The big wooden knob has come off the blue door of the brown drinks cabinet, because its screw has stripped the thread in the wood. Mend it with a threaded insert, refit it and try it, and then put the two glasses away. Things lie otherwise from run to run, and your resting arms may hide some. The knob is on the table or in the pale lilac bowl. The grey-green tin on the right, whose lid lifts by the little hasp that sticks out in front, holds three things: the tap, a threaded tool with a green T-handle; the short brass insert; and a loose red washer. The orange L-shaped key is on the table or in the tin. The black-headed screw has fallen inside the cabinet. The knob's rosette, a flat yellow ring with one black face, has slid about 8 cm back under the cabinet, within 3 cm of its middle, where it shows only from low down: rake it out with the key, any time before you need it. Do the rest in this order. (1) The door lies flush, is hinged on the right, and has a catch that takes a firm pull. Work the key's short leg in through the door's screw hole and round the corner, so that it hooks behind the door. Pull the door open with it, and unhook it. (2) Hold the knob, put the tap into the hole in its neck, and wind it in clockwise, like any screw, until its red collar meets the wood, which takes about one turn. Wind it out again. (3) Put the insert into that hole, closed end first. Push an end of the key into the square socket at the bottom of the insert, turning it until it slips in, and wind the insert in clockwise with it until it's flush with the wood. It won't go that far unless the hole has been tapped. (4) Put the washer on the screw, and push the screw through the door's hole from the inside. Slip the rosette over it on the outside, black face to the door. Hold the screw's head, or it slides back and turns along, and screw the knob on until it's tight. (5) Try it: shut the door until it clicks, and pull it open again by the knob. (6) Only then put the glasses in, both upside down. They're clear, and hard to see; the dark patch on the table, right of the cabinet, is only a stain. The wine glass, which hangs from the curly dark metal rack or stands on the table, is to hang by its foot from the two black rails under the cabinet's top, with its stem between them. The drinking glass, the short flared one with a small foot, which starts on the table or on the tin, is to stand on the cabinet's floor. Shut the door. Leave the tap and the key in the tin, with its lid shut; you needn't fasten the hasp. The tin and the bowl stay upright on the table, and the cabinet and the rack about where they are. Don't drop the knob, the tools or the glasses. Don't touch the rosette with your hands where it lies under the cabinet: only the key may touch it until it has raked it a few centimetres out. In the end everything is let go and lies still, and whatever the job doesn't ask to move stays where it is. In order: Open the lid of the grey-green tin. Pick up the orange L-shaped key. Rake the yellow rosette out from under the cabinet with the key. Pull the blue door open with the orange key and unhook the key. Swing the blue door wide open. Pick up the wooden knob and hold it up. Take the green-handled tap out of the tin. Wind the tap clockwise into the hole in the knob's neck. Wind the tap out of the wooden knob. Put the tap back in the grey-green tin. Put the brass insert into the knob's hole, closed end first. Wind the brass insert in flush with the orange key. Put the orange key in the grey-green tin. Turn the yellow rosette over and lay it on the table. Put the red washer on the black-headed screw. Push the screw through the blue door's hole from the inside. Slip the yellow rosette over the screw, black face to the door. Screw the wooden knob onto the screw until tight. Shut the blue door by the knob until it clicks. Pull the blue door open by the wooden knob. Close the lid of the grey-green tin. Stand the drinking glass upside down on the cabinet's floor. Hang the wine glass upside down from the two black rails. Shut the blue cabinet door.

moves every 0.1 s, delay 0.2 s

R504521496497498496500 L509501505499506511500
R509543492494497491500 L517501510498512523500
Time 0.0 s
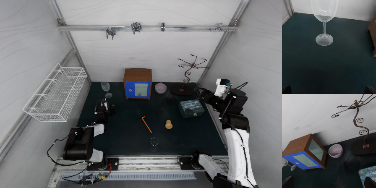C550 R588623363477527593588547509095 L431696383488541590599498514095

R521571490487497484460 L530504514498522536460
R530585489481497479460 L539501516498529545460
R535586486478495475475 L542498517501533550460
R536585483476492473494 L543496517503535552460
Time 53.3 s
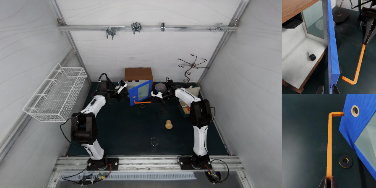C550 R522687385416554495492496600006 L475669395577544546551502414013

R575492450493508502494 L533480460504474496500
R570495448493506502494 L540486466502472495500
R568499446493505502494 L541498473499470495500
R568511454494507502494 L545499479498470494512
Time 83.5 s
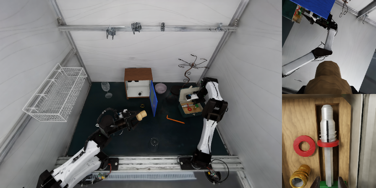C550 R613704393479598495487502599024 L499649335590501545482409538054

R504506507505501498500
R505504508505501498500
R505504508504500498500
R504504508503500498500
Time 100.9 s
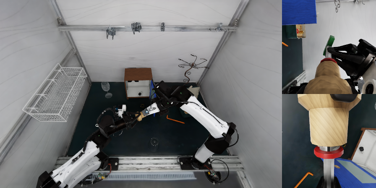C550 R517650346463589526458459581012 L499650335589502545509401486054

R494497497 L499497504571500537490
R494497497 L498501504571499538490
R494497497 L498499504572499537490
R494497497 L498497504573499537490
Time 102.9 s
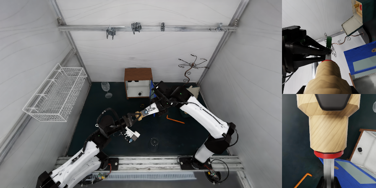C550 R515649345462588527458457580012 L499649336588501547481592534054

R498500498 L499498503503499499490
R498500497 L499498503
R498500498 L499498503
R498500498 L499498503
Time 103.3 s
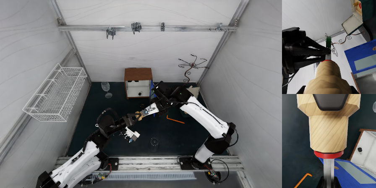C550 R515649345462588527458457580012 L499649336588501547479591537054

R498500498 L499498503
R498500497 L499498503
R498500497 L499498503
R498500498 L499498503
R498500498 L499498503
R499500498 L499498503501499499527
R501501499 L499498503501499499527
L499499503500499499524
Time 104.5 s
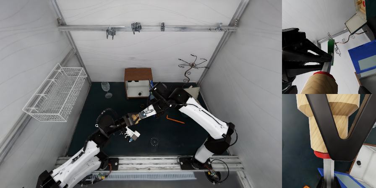C550 R508648340453586519454457578012 L499647336588498547481590540080

R526506520504509491490 L499504501
R525506518504509491490 L499505501485499494500
R522505514504508492490 L499504501473499488500
R517504509504505493490 L499503500459499480500
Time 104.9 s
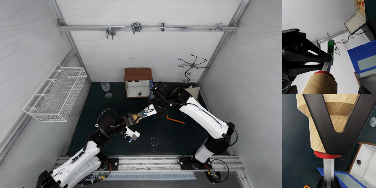C550 R510648341453586520456457579012 L499648336588499547481590538080

R512503506503504494490 L499502500450499475500
R509502505503503496490 L500500500443500470500
R506501503502502497490 L500498499439500467500
R503500502 L500496498437500465500
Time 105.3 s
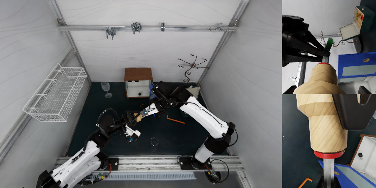C550 R513649344459588524457458580012 L499650336588502547497600502080

L501495498436500464500
L501495498437500464500
L500495498438500464500
L500495498442500467500
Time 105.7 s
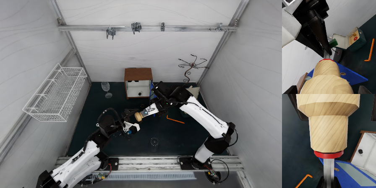C550 R515650344461589526457458580012 L499650336588503548527579445080

L500495498447500469500
L501495498460501477500
L501495498473501483500
L501495498485501490500
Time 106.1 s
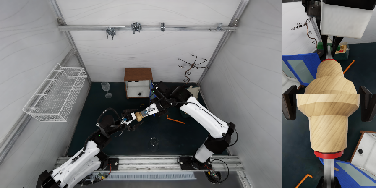C550 R515650344461589526457458580012 L499650336588503548545528415080

L500495499492501494500
L500495499497501496460
L500495499500501498460
L501495499501501498460
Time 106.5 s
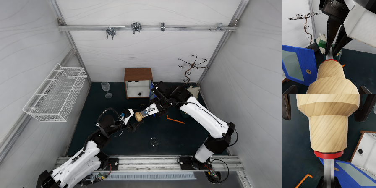C550 R515650345461589526457458580012 L499650336588504547547507412070

R500500498 L500495500502500499460
R500500498 L500495500502500499460
R500500498 L500495500502500499460
R500500498 L499495501514500506490
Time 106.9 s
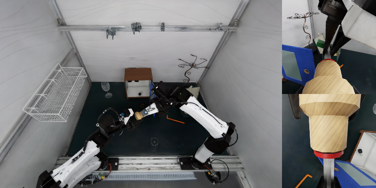C550 R515649345461588526457458580012 L499650335589503546546505411055

R499500498 L499495502526499512490
R499500498 L499494502542499520490
R499500498 L499494502552499526490
R498500498 L499494501561499530490
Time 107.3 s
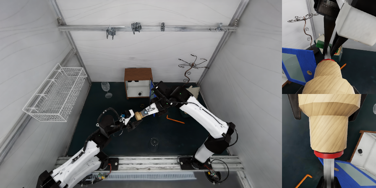C550 R515649345461588526457458580012 L499650335589503546545518413055

R499500498 L500494500566500533490
L500494499568500534490
L500495499569500535490
L500495499569500536490
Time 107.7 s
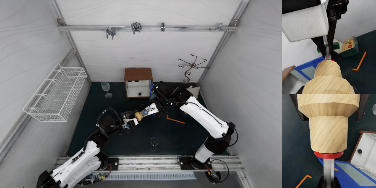C550 R514649345461588526458458580012 L499650336588502548534569436055

L500496499569500536490
L500497499564500534490
L500498499560500532490
L501498499546500524490
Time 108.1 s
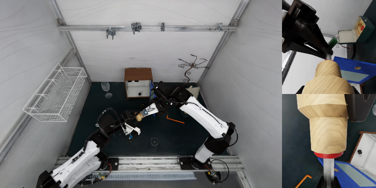C550 R514649345461588526457458580012 L499649336588501548505599489055

L501498499534501518490
L500498499523501512490
L500498498517501508490
L501498497514501507490
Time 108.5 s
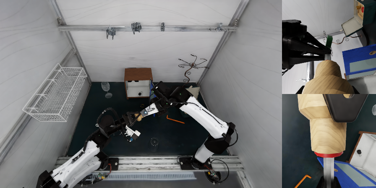C550 R514649345460588526457457579012 L499649337587500549486596525055

L501498497512501506490
L501499497511501505490
L501499498511501505490
L501500498510501505490
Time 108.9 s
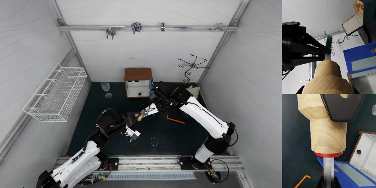C550 R514649345460588526457457579012 L498649337587500549484594529055

L501500499508501504490
L501500499506501503490
L501500499504501502490
hold
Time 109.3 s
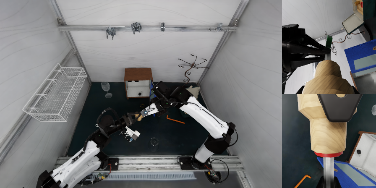C550 R514649345460588526457457579012 L499649337587500549481592535055

hold
hold
L500501499488500494490
L500501499475500488490
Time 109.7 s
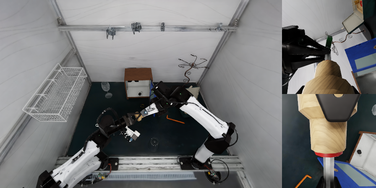C550 R514649344460588526457457579012 L499649336588500548480591537055

R501500500 L500500500459500479490
R500499502 L500499502444499471490
R498498505504497501490 L499498503432498465490
R498498506504497501490 L499496503426498461490
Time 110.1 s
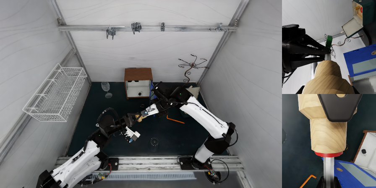C550 R515650343462589523459461582012 L499649335589501546486595526055

R498497507505497501490 L498500503419497459490
R499498507504499501490 L498504503417497459490
R499499506503499501490 L499502502416498458490
R499499506 L499499502416498456490
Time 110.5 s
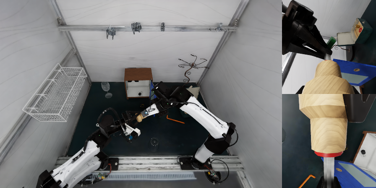C550 R515650343461589523457460581012 L499650335589502546511596475055

R499500505 L499498501415498456490
R499500505 L499498501414498455490
R499500504 L499498501413499454490
R499501503 L499498501412499454490
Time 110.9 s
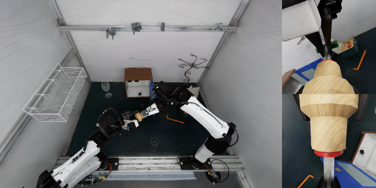C550 R515649344461589524457459581012 L499650335589503545535561429055

R499502502 L500498501416499456490
R500502501 L500497501419499458490
L500497501433499465490
L500497501447499472490
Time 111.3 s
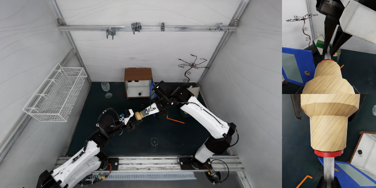C550 R515649344460588525457458580012 L499650335589502545545500411055

R501502500 L499497501462499480490
R501502500 L499497501475499487490
R501502499 L499498501482499490490
R501502499 L500498501485499492490
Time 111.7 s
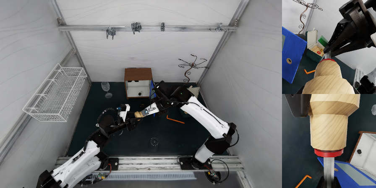C550 R515649345460588526458457580012 L499650335589502545541457420055

R501502499 L500499502487499493526
R501502499 L500499502488499494526
L499498502490499495523
L499499501491499496500
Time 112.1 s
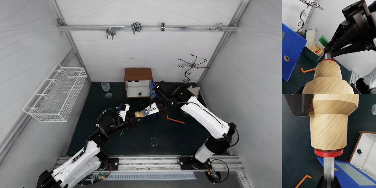C550 R515649345460588526457457580012 L499650335589502545540451422068

R497498501 L499499501493499497500
R497498501 L500500501495499498500
R497498501 L499501502508498506500
R497498501 L498502502521498513500
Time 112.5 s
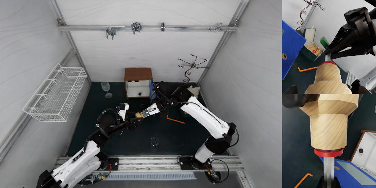C550 R516650345462589525456458580012 L499649335590501545538445426080

R497498501 L497502503537498522500
R497498501 L497502503548498528500
R497498501 L498499502558498532500
R497498501 L498495502564498534500
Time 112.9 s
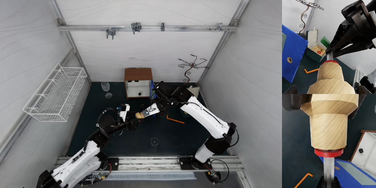C550 R516650345462589525456458580012 L499650335589503546543463418080

R497498501 L498494502566499535500
R498499501 L499495501567500535500
R498498500 L499496501567500536500
R499498500 L500498500566500536500
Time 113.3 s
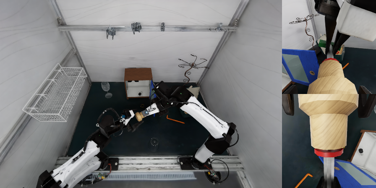C550 R516650345461589525457458580012 L499651336588503547545526415080

L500498500566500536500
L499499501566500536500
L499498500566500535500
L499497500566500535500
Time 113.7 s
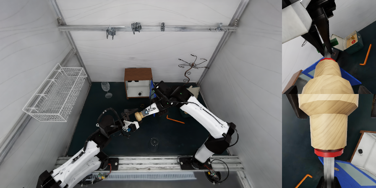C550 R515650345461588525457458580012 L499651336588503548526582448080

L500496500562500532500
L500496500557500530500
L500497500543500522500
L499497500531500516500
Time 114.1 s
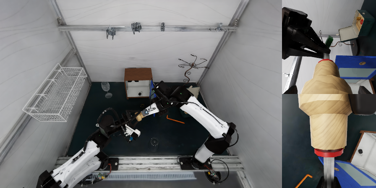C550 R515650345461588525457458580012 L499650336588502548496600504080

L499498500519500510500
L500498499512500506500
L500498499507500503460
L500498500505500502460
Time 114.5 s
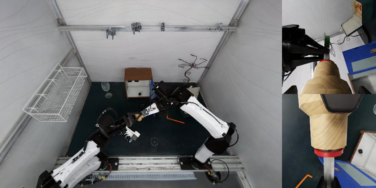C550 R515650345461588525457458580012 L499650336588501547482593532080

L499498500503499501460
L500499500503500501460
L500499500502500501460
L499499500501500500460
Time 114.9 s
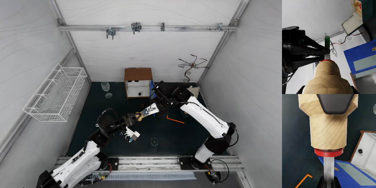C550 R515650345461588525457458580012 L499649336588501547480591536054

L500501500487500494490
R501499499 L500502500472500487490
L500500500456500478490
R501499500 L500498500445500471490
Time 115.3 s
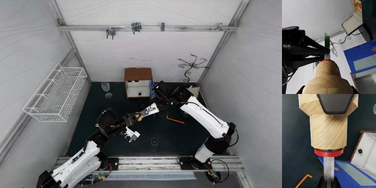C550 R515650345461588525457458580012 L499649336588501547482593533054

R502499500 L501498499436501467490
R502499500 L501497498431501464490
L501501498428500463490
R501499500 L501505499426499462490
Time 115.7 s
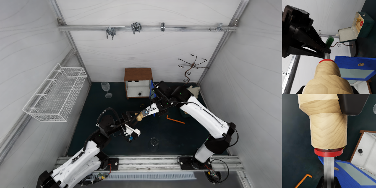C550 R515650345461588525457458580012 L499650336588502547505599485054

L501502499426499462490
R502499501 L500500500427500461490
R502499502 L500499499427500461490
R503499503 L500498499427500461490
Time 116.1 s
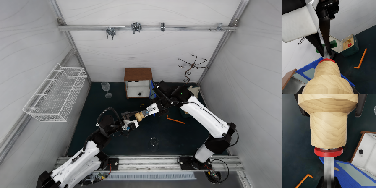C550 R516650345460589524456459580012 L499650335589503546534562429054

R503500502 L501498499427500461490
R503500502 L501499499427500462490
R504501503 L501498499427500462490
R504501503 L501499499427500462490
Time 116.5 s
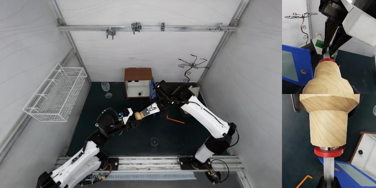C550 R516649345459588524457458580012 L499649334590503544544491411054

R505502503 L500499500427499462490
R505502502 L499500502427499462490
R505502502 L499500502428499462490
R505503501 L500502501428500462490
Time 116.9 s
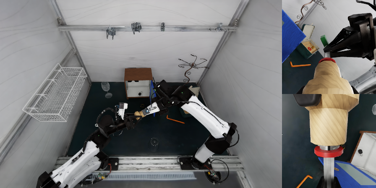C550 R516649345459588525459458581012 L499649335590502544530424442054

R505503501501499497490 L500502500433500465490
R505503500501499497490 L500503500438500467490
R505503500501499497490 L500504501453500476490
R505504500501499497490 L501505500466500483490
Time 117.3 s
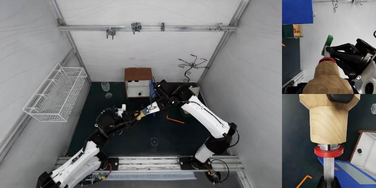C550 R516649346459587525459457581012 L499648335589500545499400502054

R505504499 L501506500479501490490
R505504499 L501506499487501494490
R505504499 L501506499492501497490
R504503498 L501505499495501498490
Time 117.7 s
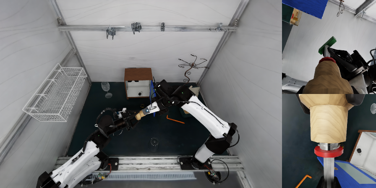C550 R516649346459587526459457581012 L499647335589500546483407532054

R504503498 L501505500496501498490
R504503498 L501505500497501499490
R504502498 L501504499
R503501498 L501502498
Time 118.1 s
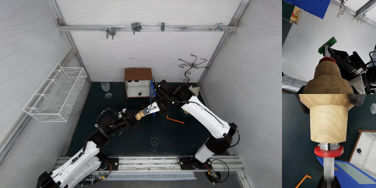C550 R516649346459587526459457580012 L499648335589500546481408535054

R503500499 L501502499
R503501499 L500502499
R503500499 L500502499
R503500498 L501502499
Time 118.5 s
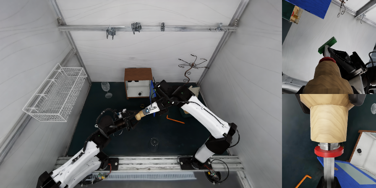C550 R516649346459587526459457580012 L499648335589499546481409536054

R503500499 L501502498
R503500499 L501502499
R502500499
R502500499
R502500499
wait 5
R507500500500499499490
R512501501499498499490
R517501503499497499490
R523502506499497499490
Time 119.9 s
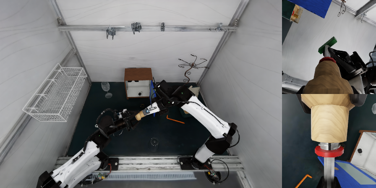C550 R516649346459588525458457580012 L499648335589499545481409536054

R531503510 L499502501
R539502514 L497503502498498501490
R550504520500503495490 L495503504498496501490
R561507527500506491490 L494503506498495501490
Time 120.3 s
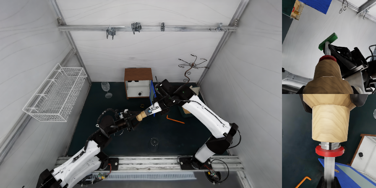C550 R517650346455587520454459578012 L501648334591499541482409537054

R582520537498512484490 L493504508498494501490
R599533544496517479490 L492504509497494501490
R574539534490513488490 L493497508501494500490
R554541533489511495490 L496495506502495499490
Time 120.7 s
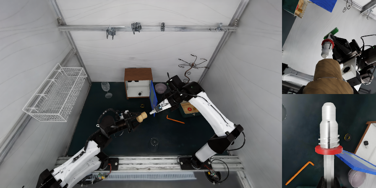C550 R538653353466592521452464580012 L501650333592501540484410540054

R550542538490513499490 L498495504502497499490
R551546543490515500490 L499496502
R551545545490515502490 L500496501
R551543547491515503490 L501496500
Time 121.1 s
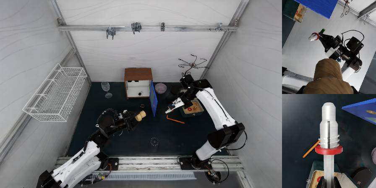C550 R563663360482597513455480587012 L499650335590501544482410540054

R552544547491516505490 L501496499
R552543547492517505490 L501496499
R551544546491517507490 L500496500
R550546545490517508490 L500497500
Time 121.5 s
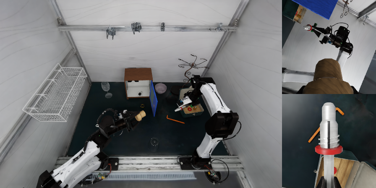C550 R585675370487599502464494593012 L499650335589501545482410539054

R543543544492517508490 L501498500
R537540541493516508490 L501498499
R524535533495513508490
R514532524495511508490
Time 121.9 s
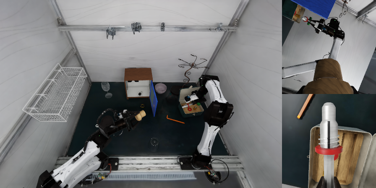C550 R605687383486599496473500596012 L499649335589500545481410538054

R505531511493509508490
R500529508493508508490
R497524501492508509490
R495520496492508509490
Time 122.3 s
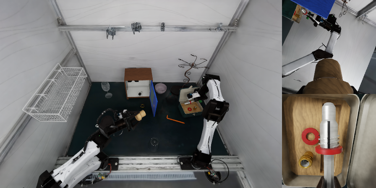C550 R614694394486599500477496597012 L499649335589500545481410538054

R493517491491507509490
R490515489491507509490
R489515490491507509490
R489516490491507509490
